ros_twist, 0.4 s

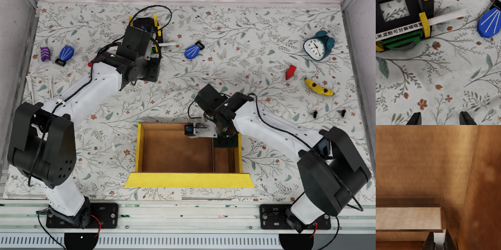R 234 -102 31, 5 -4 -100, 100 1 5, 8. L 437 124 90, 50 -18 -85, -23 -97 7, 36. Camera -6 11 867, 31 -1 -95, 1 -100 1

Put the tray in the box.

right_twist: {linear: {x: -0.001, y: 0.002, z: -0.002}, angular: {x: -0.01, y: 0.01, z: 0.00}}
right_gripper: {position: 0.001}
left_twist: {linear: {x: 0.000, y: 0.000, z: 0.000}, angular: {x: 0.00, y: 0.00, z: 0.00}}
left_gripper: {position: 0.036}
